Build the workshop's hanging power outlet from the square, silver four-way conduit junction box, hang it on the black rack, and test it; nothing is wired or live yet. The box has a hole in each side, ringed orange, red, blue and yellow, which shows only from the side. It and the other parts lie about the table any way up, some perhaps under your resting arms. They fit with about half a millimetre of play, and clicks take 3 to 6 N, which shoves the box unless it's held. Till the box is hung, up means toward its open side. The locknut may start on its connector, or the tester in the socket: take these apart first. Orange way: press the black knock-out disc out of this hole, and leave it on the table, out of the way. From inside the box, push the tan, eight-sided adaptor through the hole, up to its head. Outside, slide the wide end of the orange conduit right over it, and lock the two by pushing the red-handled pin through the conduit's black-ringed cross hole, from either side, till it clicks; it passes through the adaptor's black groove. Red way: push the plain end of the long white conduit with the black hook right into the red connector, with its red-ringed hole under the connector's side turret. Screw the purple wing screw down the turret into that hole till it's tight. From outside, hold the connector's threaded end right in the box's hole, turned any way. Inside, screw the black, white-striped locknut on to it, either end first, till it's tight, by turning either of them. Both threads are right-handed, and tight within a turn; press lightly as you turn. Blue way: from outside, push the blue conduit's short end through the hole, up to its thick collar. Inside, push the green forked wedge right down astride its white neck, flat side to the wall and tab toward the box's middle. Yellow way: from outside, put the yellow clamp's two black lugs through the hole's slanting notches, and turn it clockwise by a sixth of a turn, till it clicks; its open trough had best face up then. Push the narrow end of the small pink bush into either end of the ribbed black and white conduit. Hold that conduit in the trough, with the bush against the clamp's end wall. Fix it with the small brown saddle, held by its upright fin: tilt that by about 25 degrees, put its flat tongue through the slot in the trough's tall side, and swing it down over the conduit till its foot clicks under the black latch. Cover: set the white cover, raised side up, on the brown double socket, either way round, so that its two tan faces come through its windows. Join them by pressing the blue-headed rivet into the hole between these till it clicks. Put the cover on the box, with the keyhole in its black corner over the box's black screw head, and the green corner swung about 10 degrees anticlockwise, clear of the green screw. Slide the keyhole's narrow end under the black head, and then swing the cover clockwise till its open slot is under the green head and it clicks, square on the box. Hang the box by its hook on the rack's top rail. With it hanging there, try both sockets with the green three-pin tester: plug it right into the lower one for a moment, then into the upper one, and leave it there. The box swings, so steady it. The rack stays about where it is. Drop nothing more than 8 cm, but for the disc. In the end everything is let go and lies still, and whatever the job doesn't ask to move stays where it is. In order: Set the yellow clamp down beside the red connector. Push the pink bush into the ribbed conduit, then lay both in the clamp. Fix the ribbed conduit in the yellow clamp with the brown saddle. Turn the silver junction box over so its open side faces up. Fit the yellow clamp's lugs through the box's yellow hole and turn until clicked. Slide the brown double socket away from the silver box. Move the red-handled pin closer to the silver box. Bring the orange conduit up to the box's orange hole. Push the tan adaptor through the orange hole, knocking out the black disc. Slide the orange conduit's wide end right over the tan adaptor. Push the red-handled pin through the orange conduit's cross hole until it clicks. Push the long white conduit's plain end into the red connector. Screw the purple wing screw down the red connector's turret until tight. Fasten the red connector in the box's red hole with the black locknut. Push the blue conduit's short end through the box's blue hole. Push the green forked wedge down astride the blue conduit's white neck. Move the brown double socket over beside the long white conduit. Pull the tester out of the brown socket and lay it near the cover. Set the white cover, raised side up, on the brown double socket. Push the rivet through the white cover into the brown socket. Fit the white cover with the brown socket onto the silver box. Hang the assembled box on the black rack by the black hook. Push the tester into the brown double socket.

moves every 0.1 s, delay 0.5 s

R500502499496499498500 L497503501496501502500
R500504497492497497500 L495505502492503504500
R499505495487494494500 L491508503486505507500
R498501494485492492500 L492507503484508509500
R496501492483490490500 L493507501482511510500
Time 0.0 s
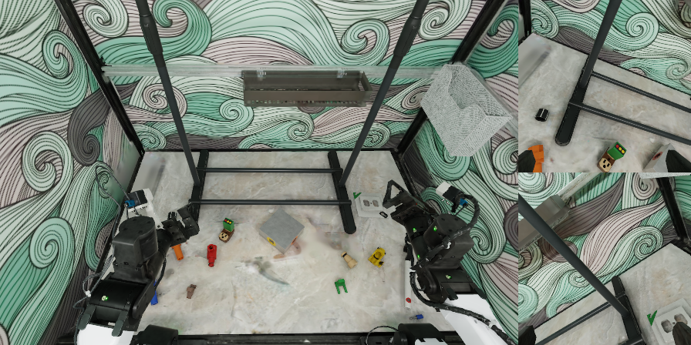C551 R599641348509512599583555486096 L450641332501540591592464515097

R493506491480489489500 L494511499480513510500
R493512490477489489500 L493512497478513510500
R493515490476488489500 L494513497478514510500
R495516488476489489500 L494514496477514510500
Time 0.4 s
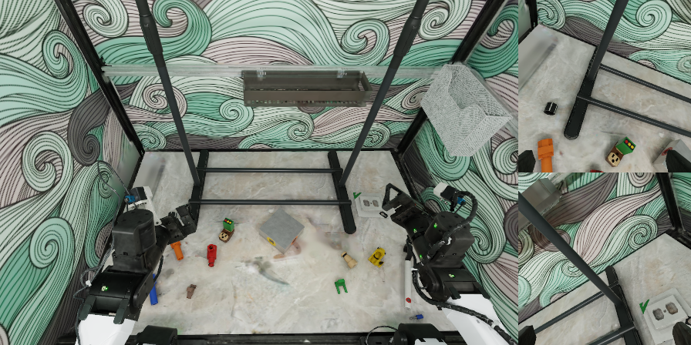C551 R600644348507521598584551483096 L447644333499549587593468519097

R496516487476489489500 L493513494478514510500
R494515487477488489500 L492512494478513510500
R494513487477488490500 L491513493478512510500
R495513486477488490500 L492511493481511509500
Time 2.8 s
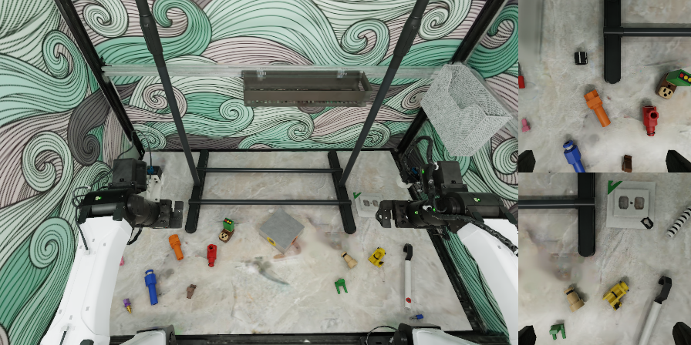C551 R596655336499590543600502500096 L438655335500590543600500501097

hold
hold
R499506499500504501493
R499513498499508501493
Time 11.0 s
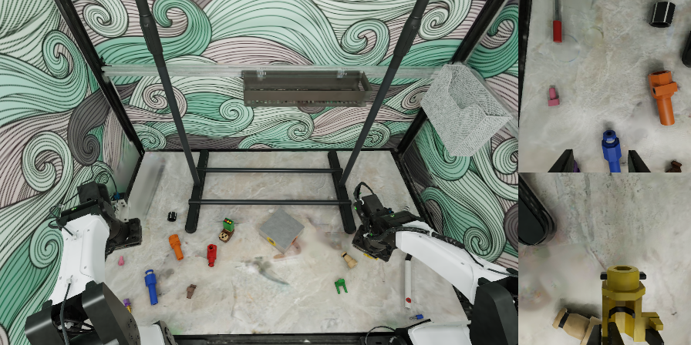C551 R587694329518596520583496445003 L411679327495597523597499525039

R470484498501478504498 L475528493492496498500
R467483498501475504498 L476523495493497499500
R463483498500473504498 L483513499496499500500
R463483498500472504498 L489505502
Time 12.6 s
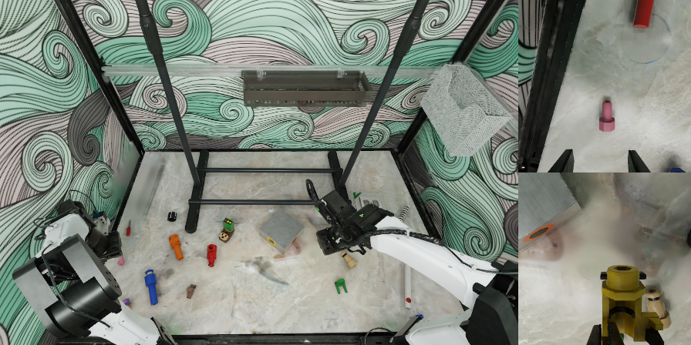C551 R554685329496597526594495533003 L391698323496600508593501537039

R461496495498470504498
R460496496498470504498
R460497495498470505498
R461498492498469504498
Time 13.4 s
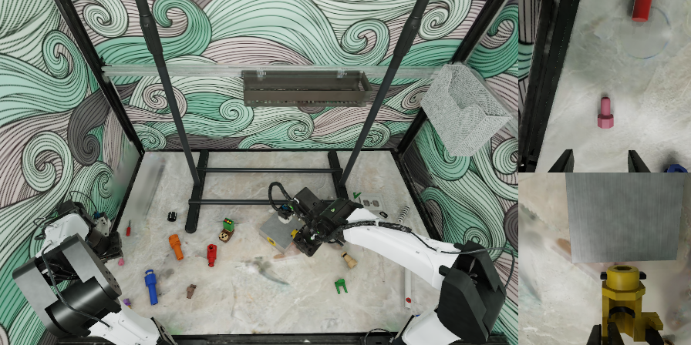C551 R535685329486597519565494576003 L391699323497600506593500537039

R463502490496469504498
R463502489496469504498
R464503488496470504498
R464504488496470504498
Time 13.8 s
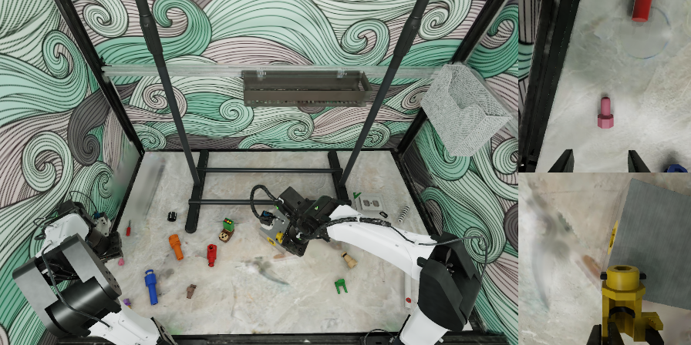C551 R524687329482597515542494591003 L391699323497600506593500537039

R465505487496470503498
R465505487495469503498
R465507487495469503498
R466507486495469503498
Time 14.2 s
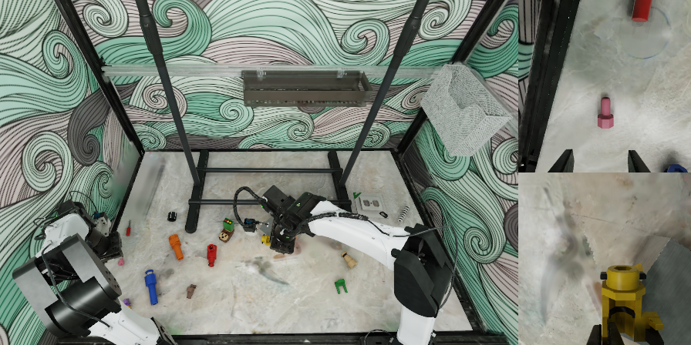C551 R514689330479597509516495599003 L391699323497600506593500537039

R468510485494469502498
R469511484494470502498
R478507484494477502498
R487509483493483502498
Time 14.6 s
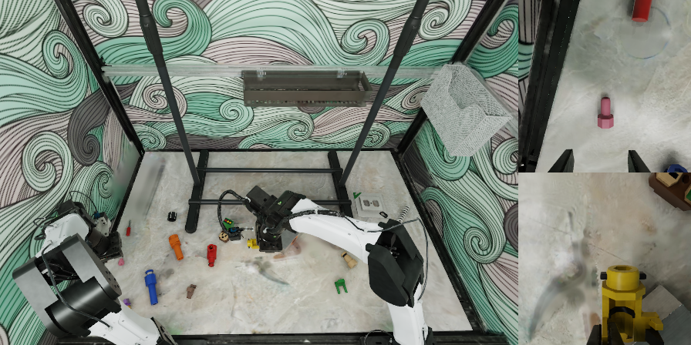C551 R505692330479598504493494600003 L391699323497600506593500537039

R492509484493488502498
R491510487494490503498
R490511488494491503498
R489509488495492504498
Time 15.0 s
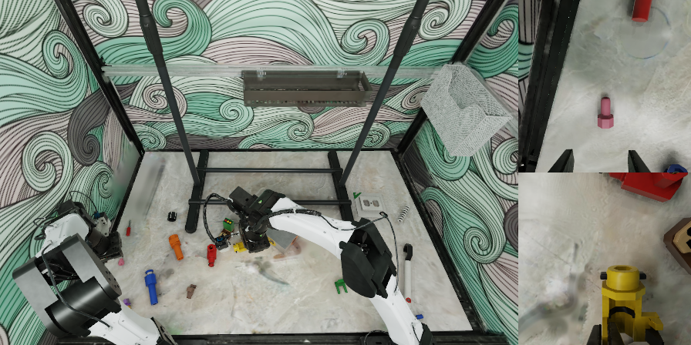C551 R494697330479598498463495593003 L391699323497600506593500537039

R489507489495494505498
R489505489495495505498
R491506489495496505498
R493509488494497504498
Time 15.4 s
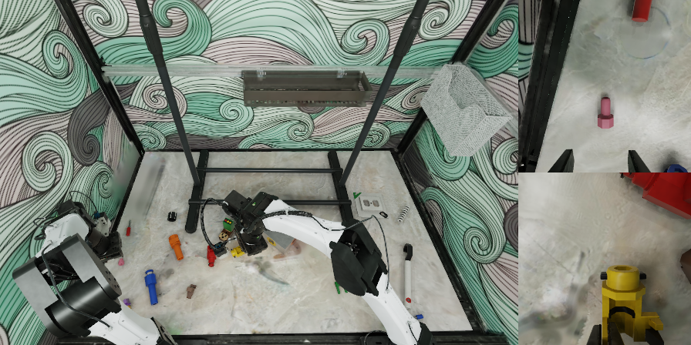C551 R493701329482598494454497589003 L391699323497600506593500537039

R494509487494497504498
R495507487494497503498
R495505487494497503498
R495503487494497503498
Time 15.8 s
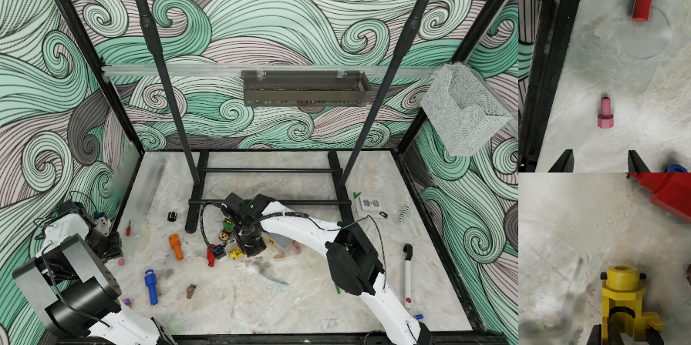C551 R492704329481598494451496587003 L391699323497600506593500537039

R495503487493497503498
R496503486493497503498
R496503488494497502498
R498502491496498501498
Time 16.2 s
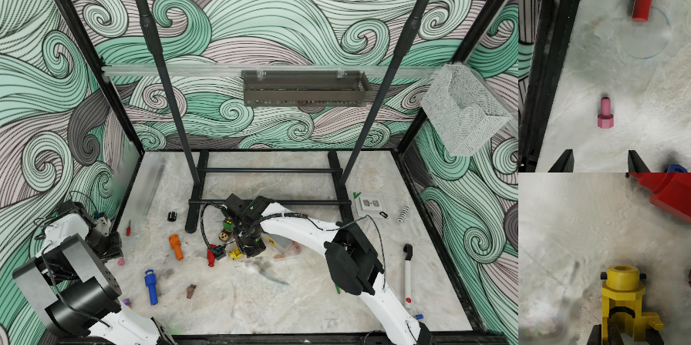C551 R491705329481598494451495587003 L391699323497600506593500537039

R498501494
R500500497
hold
hold
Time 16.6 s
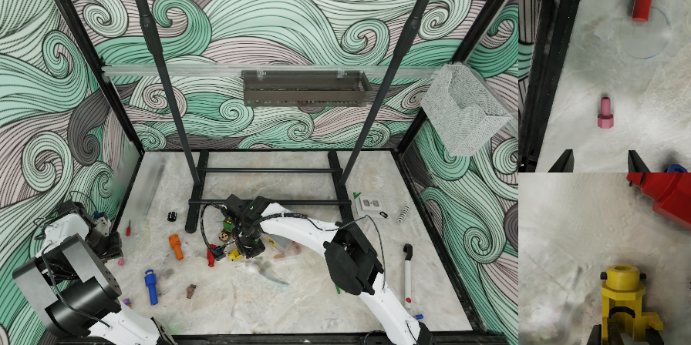C551 R491706328479597492450497587003 L391699323497600506593500537039

R502500501
R502500501
hold
hold
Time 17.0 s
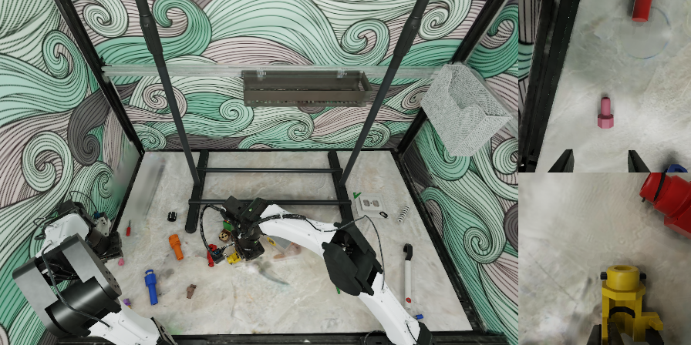C551 R490706326478597488449499586003 L391699323497600506593500537039

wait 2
R500500501500500500523
R500500501500500500523
R500500501500500500517
hold
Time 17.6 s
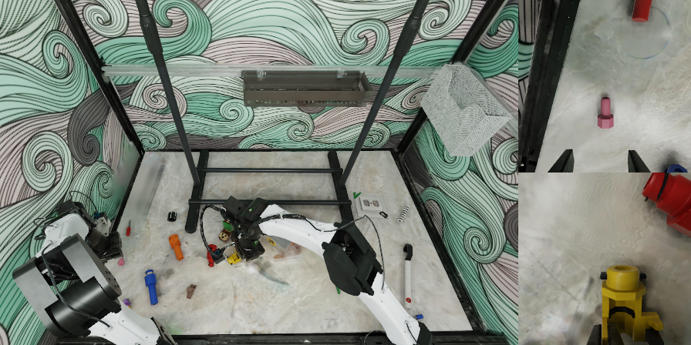C551 R490706326478597488449499586003 L391699323497600506593500537039

hold
hold
hold
hold
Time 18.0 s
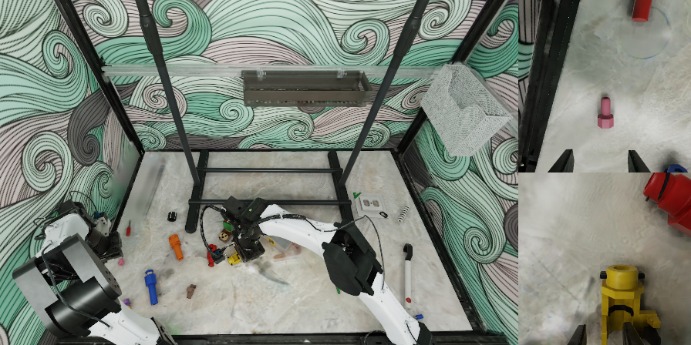C551 R490706326479597488449499586024 L391699323497600506593500537039

R499498501
R499498501
R502490504
R505482505501501501500
R510473506500503500500
R515466507500505500500
R521464509501510500500
R526466509501514501500
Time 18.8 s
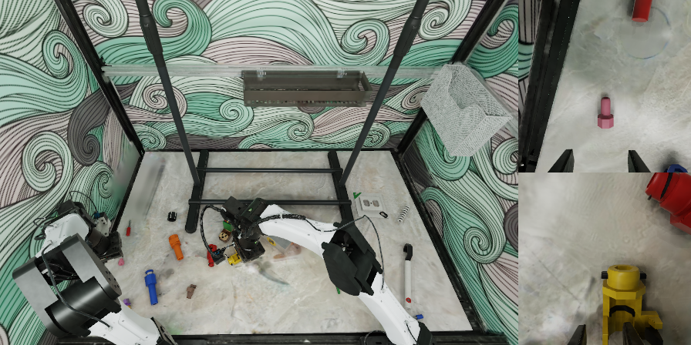C551 R490706325479597488449500586024 L391699323497600506593500537039

R533467509501519500500
R538471510501523500500
R539476512501525499500
R539479513502525499500
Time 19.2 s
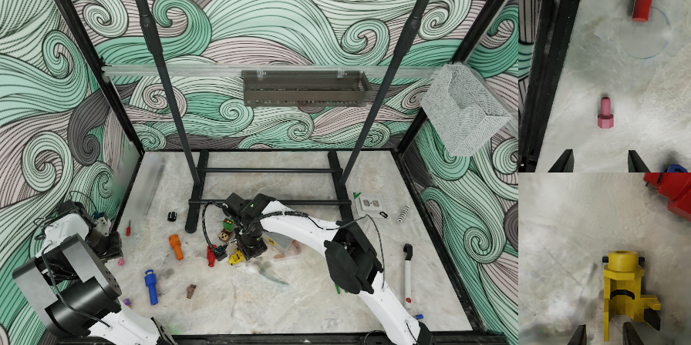C551 R493704327481597486450502587024 L391699323497600506593500537039

R536480514503525500505
R536481514503525500505
R537480515503526500500
R538481515503527499500
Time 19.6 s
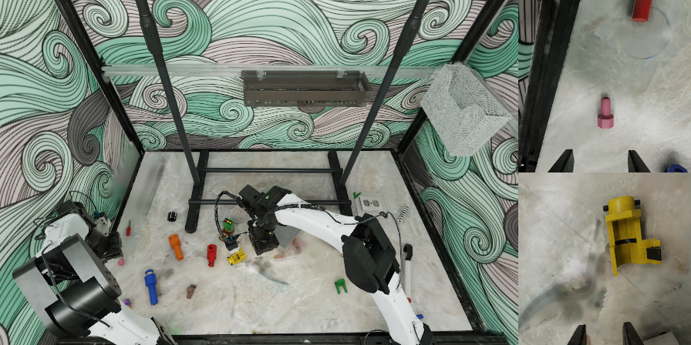C551 R503698329481597487466506594024 L391699323497600506593501537039

R540482514503527499500
R541483513502527499500
R542484513502527499500
R541485514503527499500
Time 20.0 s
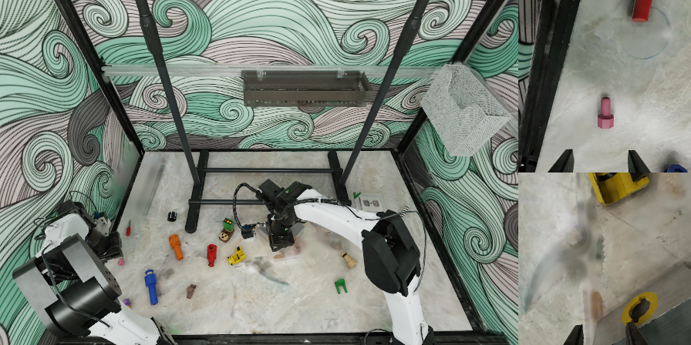C551 R516696332482598489489509599029 L391699323497600506593501537039

R542486513503527498500
R541486512503527498500
R542487512503527498506
R542487511502527498506
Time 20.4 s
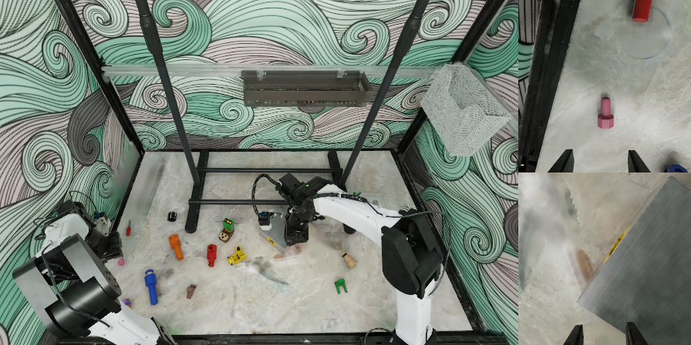C551 R529694336483598492515510598029 L391699323497600506593501537039

R543488511502527498500
R543489511502527498500
R544490508502527497500
R543491508501526497500
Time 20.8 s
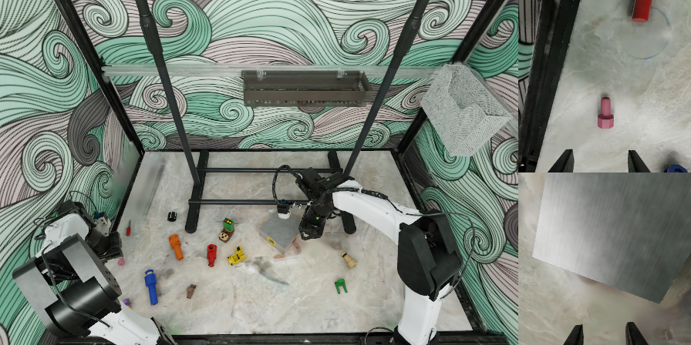C551 R542693340484599495540511591030 L391699323497600506593501537039

R543491508501526497500
R544491508501526497500
R544492507501526497505
R544492506501526497505
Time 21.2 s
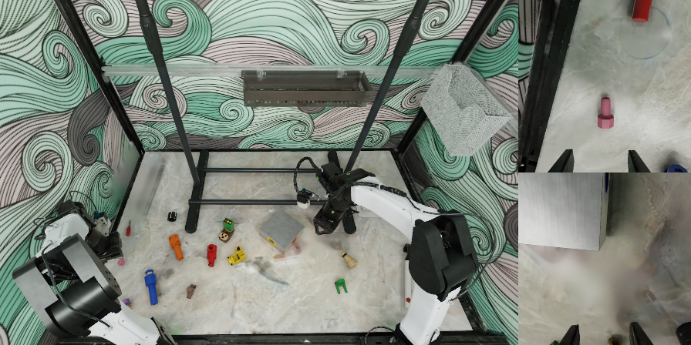C551 R555692344485599498563511577034 L391699323497600506593501537039

R544493505501526496500
R543494505501527496500
R544495506501527496500
R544495507500527496500
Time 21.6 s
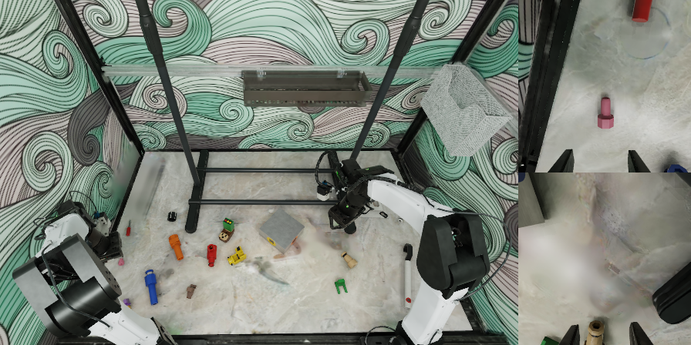C551 R568692349487599499581511558035 L391699323497600506593501537039

R544497508500526496500
R543498510500526496500
R543501511499526496500
R543503510499526496500
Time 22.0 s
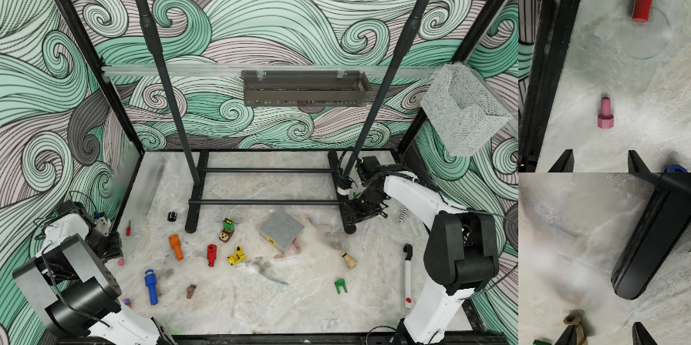C551 R581692352489599501593510535038 L391699323497600506593501537039

R544503510499527496500
R544503509499527496500
R544502510499527496500
R544503510499527496500
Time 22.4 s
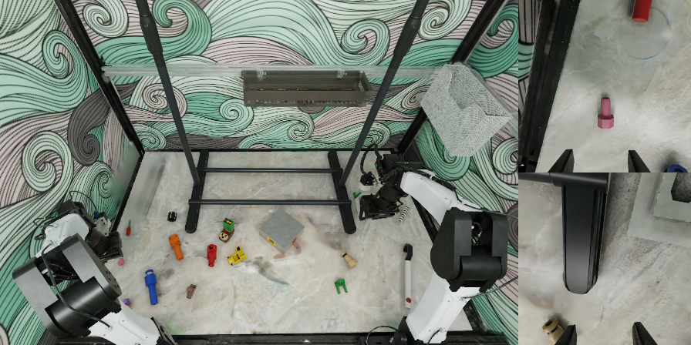C551 R595692354491600502599509509038 L391699323497600506593501537039

R544504509498527496500
R541504508498525496500
R530503504498519496500
R525502502499517496500
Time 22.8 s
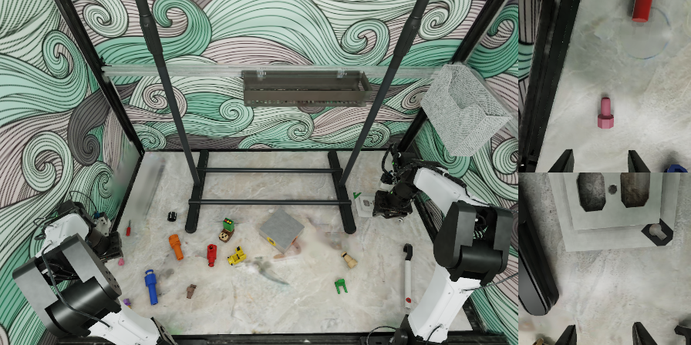C551 R608694358493600502598507483038 L391699323497600506593501537039

R523501502499515496500
R522501504499514496500
R521502504499512497500
R519501500499511497500
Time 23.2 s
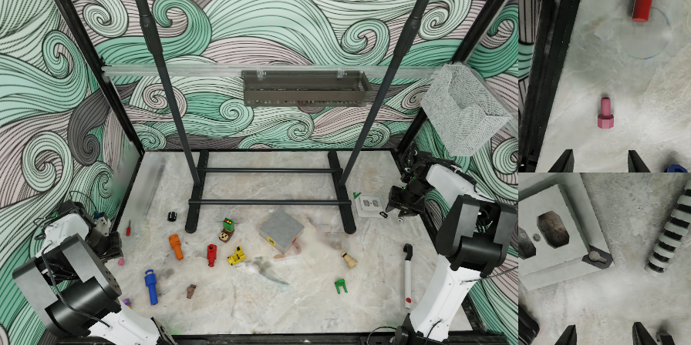C551 R621696362495600502591505459038 L391699323497600506593501537039

R516501499499509497500
R514500500499508497500
R513500501499507496500
R514501501499508496500
